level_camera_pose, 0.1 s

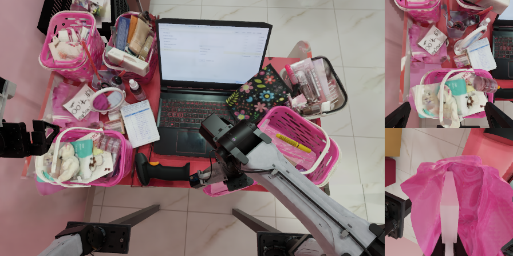R 95 609 27, 5 97 -24, -28 25 93, 9. L -360 429 123, 1 88 47, 100 1 -4, 95. Camera 735, -2 96 28, 100 2 0
R524652257505597476472525593009 L410607281501588547600501496095

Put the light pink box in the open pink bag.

R525654257507597477473525593004
